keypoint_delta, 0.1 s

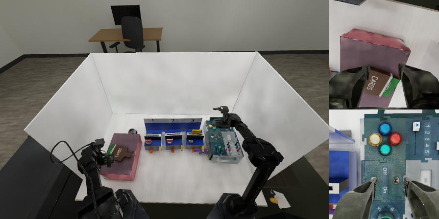R 372 820 603, 1 93 37, 100 0 -5, 39. L -361 782 313, -2 100 9, -99 0 -16, 49. Camera 1010, -2 72 69, 100 3 0

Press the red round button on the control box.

done
